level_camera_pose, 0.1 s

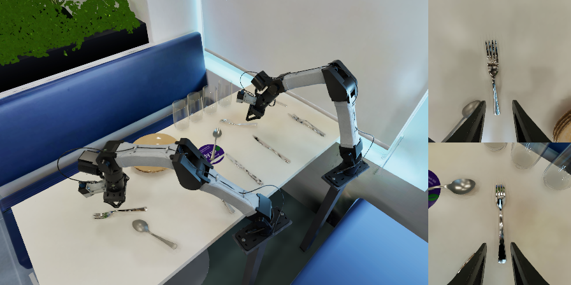R 169 828 1008, -47 87 14, 26 -2 96, 40. L -344 832 539, -16 99 -2, -15 -1 99, 44. Camera 901, 0 71 71, 100 0 0
R542707502453587514526498596040 L414708385484599498485499599044

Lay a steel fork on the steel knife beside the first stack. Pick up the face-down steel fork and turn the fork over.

R542715504452587512525500597040 L414714382485599497481500598045
